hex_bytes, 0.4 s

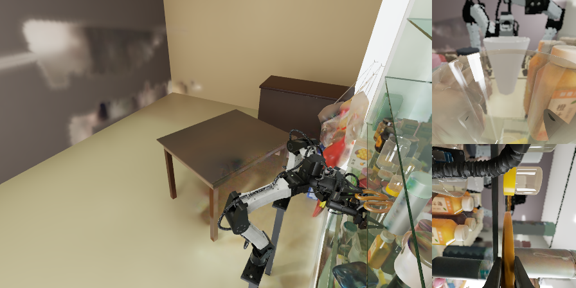R 514 624 643, 93 6 -36, 6 -100 0, 13. L 668 794 670, 89 4 -46, -46 -2 -89, 79. Camera 1160, 0 54 84, 100 0 0

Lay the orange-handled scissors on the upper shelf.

8058028057F37F47FE6AB8107FE7FC80E81A7FA056
